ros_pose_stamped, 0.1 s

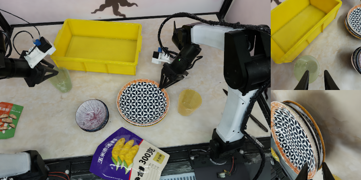R 272 -159 66, -31 53 -79, 40 -69 -61, 25. L 313 241 174, 41 -58 -71, -86 -51 -8, 25. Camera -117 -1 715, 50 -6 -86, -11 -99 0
right_pose: {position: {x: 0.2720, y: -0.1589, z: 0.0662}, orientation: {x: -0.914, y: -0.246, z: 0.085, w: 0.311}}
right_gripper: {position: 0.0245}
left_pose: {position: {x: 0.3130, y: 0.2410, z: 0.1743}, orientation: {x: 0.795, y: -0.469, z: 0.351, w: 0.156}}
left_gripper: {position: 0.0254}

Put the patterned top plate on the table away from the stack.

right_pose: {position: {x: 0.2722, y: -0.1588, z: 0.0662}, orientation: {x: -0.914, y: -0.246, z: 0.085, w: 0.312}}
right_gripper: {position: 0.0235}
left_pose: {position: {x: 0.3131, y: 0.2410, z: 0.1745}, orientation: {x: 0.795, y: -0.470, z: 0.351, w: 0.157}}
left_gripper: {position: 0.0259}
